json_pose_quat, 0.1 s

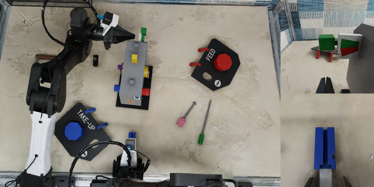R 115 16 20, 68 -7 -73, -8 -100 2, 40. L 518 30 144, -10 -99 0, -99 10 0, 0. Camera 33 -11 1002, 30 0 -95, 3 -100 1
{"right": {"position": [0.115, 0.016, 0.020], "rotation": [0.024, 0.929, -0.033, 0.367], "gripper": 0.040}, "left": {"position": [0.518, 0.030, 0.144], "rotation": [0.526, 0.472, -0.524, 0.476], "gripper": 0.000}}

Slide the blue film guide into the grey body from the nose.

{"right": {"position": [0.115, 0.018, 0.022], "rotation": [0.022, 0.930, -0.034, 0.365]}, "left": {"position": [0.518, 0.030, 0.143], "rotation": [0.526, 0.472, -0.524, 0.475]}}
